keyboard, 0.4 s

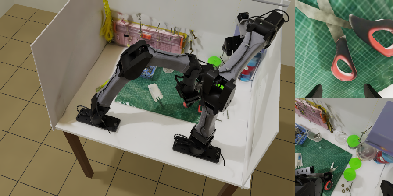R 352 758 807, -18 74 64, 98 5 21, 92. L 182 1042 743, 1 100 0, 41 0 -91, 60. Camera 1083, 0 81 59, 100 0 0

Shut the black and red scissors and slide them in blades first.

R> a1 L> d19 f1 s1 q16
